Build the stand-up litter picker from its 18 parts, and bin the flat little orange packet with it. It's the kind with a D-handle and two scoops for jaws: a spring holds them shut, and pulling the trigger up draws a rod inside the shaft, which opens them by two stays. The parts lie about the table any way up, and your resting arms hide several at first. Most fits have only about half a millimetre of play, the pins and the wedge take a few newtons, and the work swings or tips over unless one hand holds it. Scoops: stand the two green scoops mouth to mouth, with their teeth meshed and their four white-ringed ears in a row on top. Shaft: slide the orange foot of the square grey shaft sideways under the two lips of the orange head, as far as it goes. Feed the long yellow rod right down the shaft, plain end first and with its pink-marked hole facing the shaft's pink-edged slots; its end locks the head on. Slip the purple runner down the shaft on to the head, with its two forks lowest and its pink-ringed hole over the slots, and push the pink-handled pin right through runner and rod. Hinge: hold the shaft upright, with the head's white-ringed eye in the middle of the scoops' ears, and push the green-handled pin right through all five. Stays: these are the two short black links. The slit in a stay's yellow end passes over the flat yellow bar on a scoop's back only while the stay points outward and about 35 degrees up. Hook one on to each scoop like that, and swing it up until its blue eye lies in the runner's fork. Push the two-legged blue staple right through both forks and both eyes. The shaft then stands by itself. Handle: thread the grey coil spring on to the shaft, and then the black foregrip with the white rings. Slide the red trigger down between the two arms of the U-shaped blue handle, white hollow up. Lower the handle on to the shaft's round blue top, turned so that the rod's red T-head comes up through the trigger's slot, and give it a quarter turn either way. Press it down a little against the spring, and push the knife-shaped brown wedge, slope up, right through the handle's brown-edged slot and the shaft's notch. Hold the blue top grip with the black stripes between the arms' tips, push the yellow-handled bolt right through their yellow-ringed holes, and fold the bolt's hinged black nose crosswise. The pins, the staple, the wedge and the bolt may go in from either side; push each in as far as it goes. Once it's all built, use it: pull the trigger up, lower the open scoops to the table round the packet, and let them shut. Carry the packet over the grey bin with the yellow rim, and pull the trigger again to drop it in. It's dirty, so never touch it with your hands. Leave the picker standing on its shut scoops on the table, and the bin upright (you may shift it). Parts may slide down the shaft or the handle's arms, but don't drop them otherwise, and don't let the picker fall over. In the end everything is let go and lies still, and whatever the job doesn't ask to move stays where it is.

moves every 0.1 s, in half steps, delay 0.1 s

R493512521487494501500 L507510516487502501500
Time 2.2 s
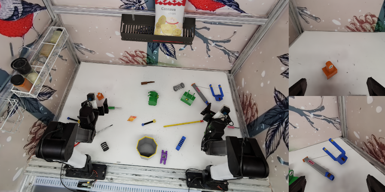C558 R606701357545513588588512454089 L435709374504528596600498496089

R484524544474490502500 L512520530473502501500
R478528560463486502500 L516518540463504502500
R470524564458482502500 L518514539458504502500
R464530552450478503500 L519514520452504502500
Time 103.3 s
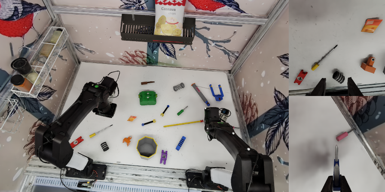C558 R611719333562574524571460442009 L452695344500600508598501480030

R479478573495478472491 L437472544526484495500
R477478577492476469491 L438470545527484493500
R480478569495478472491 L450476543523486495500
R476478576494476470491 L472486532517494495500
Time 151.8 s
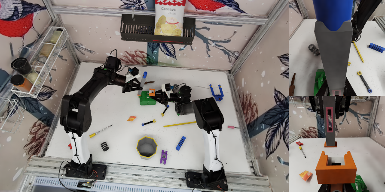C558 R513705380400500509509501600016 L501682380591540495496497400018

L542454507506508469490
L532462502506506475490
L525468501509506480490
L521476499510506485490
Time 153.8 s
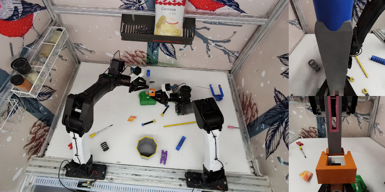C558 R513705380400500509509501600016 L509680381596526493493500400018

L499496501
L499496501
L499496501
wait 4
L497496506499500499490
L496492507497500497490
L497494506
hold
L497506500
L497506500
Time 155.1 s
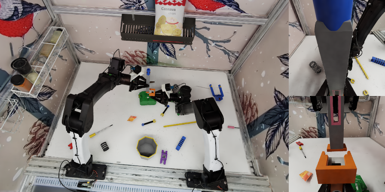C558 R513705380400500509509501600016 L509679381596526493493501400018

L497506500
L499508501
L499508501
L497508503
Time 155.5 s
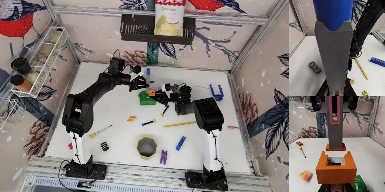C558 R513705380400500509509501600016 L509678381597525492492500400018

L497508503
L497506503
L499504501
hold
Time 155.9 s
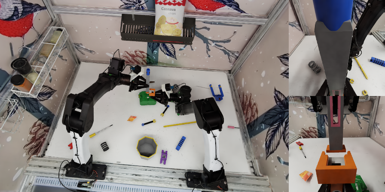C558 R513705380400500509509501600016 L509679381597525492492499400018

hold
hold
L499502501
L499504501
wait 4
L504500499
L509500497
L511500497
L517500498
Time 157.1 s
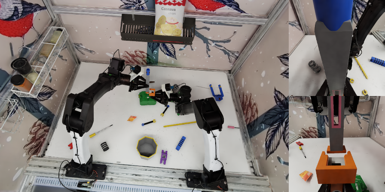C558 R513705380400500509509501600016 L508680381596525493493499400018

L514500497
L511500500
L510502499
L510502499
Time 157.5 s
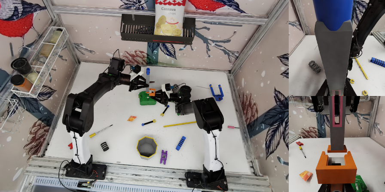C558 R513705380400500509509501600016 L509679382597525493493498400018

L510502499
L510502499
L510502499
L506504500
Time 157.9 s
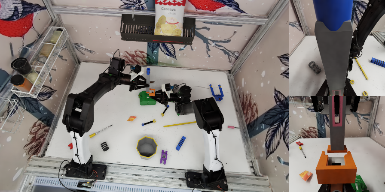C558 R513705380400500509509501600016 L509679381597524492492499400018

L501504501
L500504503
L499504501
L499504501
L499504501
L499504501
hold
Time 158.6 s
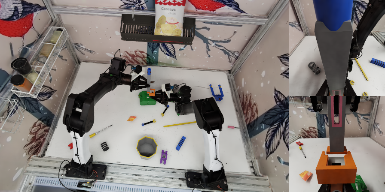C558 R513705380400500509509501600016 L510679381597525493493499400018

hold
hold
hold
hold
hold
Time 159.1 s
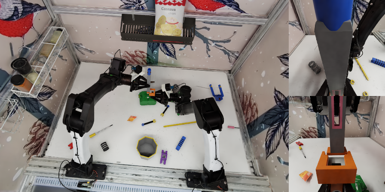C558 R513705380400500509509501600016 L510680381596525493493499400018

hold
L500504500
L501508499
L503512500
L504514499
L504510499
L503506500
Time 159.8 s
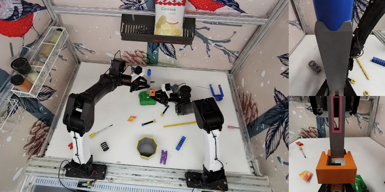C558 R513706380400500509509502600016 L510681381597525494493499400018

L504504499
L504506499
L511504497
L520504498
L526504498
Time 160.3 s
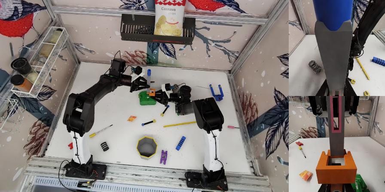C558 R513706380400500509509502600016 L510681381597525493493499400018

L527502496
L521502499
R496496499 L526502498
R496498499 L528502495
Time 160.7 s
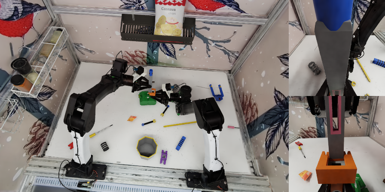C558 R513706380400500510510502600016 L513681381597525494494499400018

R496498499 L530502496
R496498499 L523502498
R496498499 L517502498
R496498499 L516502499
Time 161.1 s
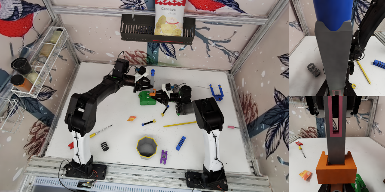C558 R513706380400500510510502600016 L514681381597525494494499400018

L514502497
L513502499
L513504499
L513502499
L511502497
L510502499
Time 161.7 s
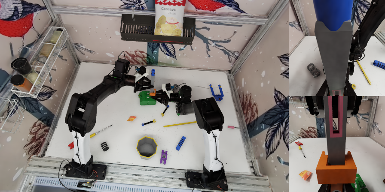C558 R514706380400500510510502600016 L515681381597525494494499400018

R496498499 L509502497
R496498499 L509502497
R496498499 L509502497
R496498499 L509502497
R496498499 L509502497
R496498499 L509502497
R496498499 L509502497
R497498500 L509502497
L509502497
L513502499499502501490
L520500500
L521500499
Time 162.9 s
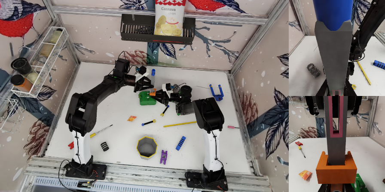C558 R514706380401500510510502599016 L515681382597525493493498400018

R496498499 L518500496
R494498497 L517500495
R494498497 L517500495
R494498497 L517500495
R494498497 L517500495
R494498497 L517500495
R494498497 L516500493
R494498497 L516500493
R494498497 L516500493
R494498497 L516500493
R494498497 L516500493
R494498497 L516500493
R494498497 L517500495
R494498497 L510500496
R494498497 L504500499
R494498497 L501500501501504501490
R494498497 L497500503
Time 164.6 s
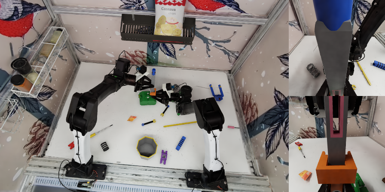C558 R514706381401500510510503599016 L516681382597525492493497400018

R494498497 L497502503
R494498494 L496502501
R496498496 L497502500501500499490
L497500503501498496490
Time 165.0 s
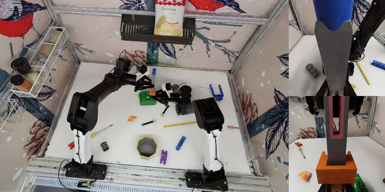C558 R513706380400500510510503599016 L516681382596525491491496400018

R506498500 L497500506502494493490
R504498501 L497500506503494492490
R503498500 L497498503502494493490
R503494500506498500490 L499496501503496497490
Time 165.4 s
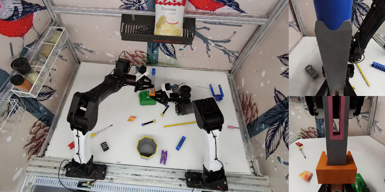C558 R513706380401500510510505599016 L516682382597521491492495400018

R503494500507500502490 L500496500504498499490
R501494499507500502490 L501496499506502500490
R501494499507500502490 L504496499506504500490
R501494499507500502490 L504496499506508500490
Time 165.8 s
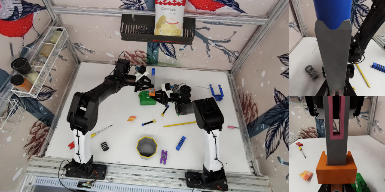C558 R513706380401500510510504599016 L516682382597521491492495400018

R501494499507498502490 L504496499506508500490
R501496499 L503500500503506500490
R501498496 L504500499503500500490
R501500496 L506502497501498499490
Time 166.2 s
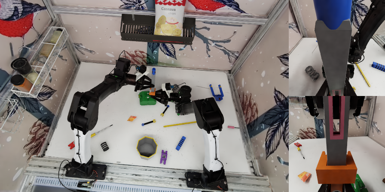C558 R513705381401500511511503599016 L516681382597522490491496401018

R501500496 L509502497501494499490
R500500494 L509502497501492499490
R499496496 L507498496503494500490
R499492499 L509494497503494500490
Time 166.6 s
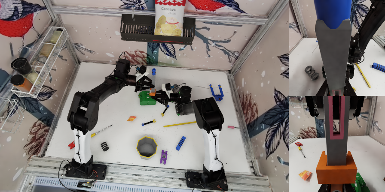C558 R513706380401500510510504599016 L516682382597520491492495400018

R499492499 L507494499504498501490
R499492499 L507494499504500501490
R496492499 L504494499504502501490
R496492499 L504494499504504501490
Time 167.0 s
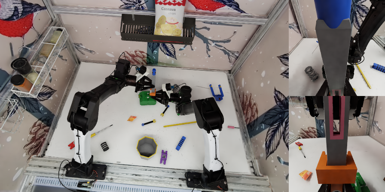C558 R514706380401500510510504599016 L517682382598520491492496400018

R496492499 L506494500
R497494497 L506496500
R497498497 L507500499501502504490
R497498497 L507500499501500507490
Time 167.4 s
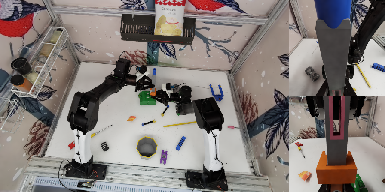C558 R514705381401499510510502599016 L517681382597521490491497400018

R497500497 L507502499
R497500497 L504502499
R497500497 L504502499
R497502497 L504502499
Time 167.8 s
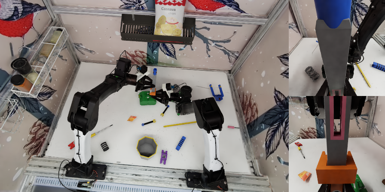C558 R514705381401499510510501599016 L517681382597523490491497400018

R497502497 L504504499
R497502497 L504502499
L504504499
L504502499
L504504499
L504504499
L504502499
L504502499
L503504500
L504502499501500501516
L504504499501500501516
L503502500501498501514
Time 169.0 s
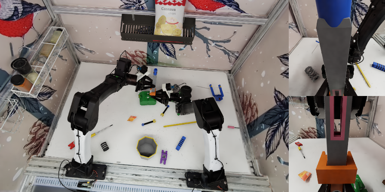C558 R511705379400499506506499600016 L519681381597524490490497401032

R517506512494506497490 L491500508
R522506515493508498490 L487500512
R522506515493508498490 L488500511
R520504512494508500490 L491500505
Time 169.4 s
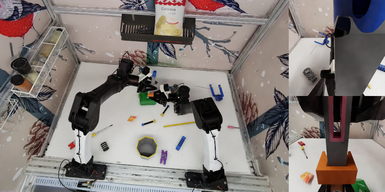C558 R510705378400499506506499600016 L520681381597524490490498401033

R517504512494508500490 L491498503
R511504506494506500490 L491498503
R508502506494506500490 L493498501
R507502504494504500490 L493498501
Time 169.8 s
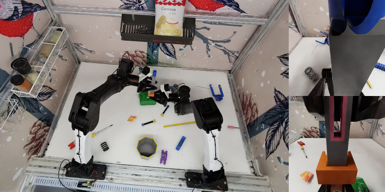C558 R512705379400499507507500600016 L519682381597524491491498400033

R503500506 L493498498
R501500504 L494496497
L497496497
L499494496
